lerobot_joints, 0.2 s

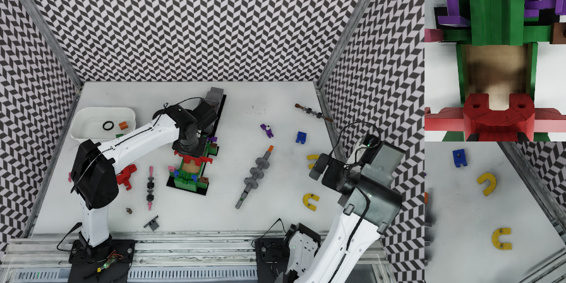R joints -35 44 76 -84 -4 -3, 138 -383 286, 52 -30 -80, -50 -87 0, 105. L joints -46 114 100 -67 -7 -31, 304 18 119, 19 -4 -98, -26 -96 -1, 26. Camera -119 -39 880, 52 -1 -85, -1 -100 1
{"right_j1.pos": -35.1, "right_j2.pos": 44.2, "right_j3.pos": 75.9, "right_j4.pos": -83.9, "right_j5.pos": -3.6, "right_j6.pos": -3.2, "right_grip.pos": 100, "left_j1.pos": -46.2, "left_j2.pos": 113.7, "left_j3.pos": 100.4, "left_j4.pos": -67.2, "left_j5.pos": -7.1, "left_j6.pos": -30.8, "left_grip.pos": 24}

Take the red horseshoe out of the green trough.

{"right_j1.pos": -35.1, "right_j2.pos": 44.2, "right_j3.pos": 75.9, "right_j4.pos": -83.9, "right_j5.pos": -3.6, "right_j6.pos": -3.2, "right_grip.pos": 100, "left_j1.pos": -46.2, "left_j2.pos": 112.1, "left_j3.pos": 101.7, "left_j4.pos": -67.5, "left_j5.pos": -7.9, "left_j6.pos": -30.7, "left_grip.pos": 0}
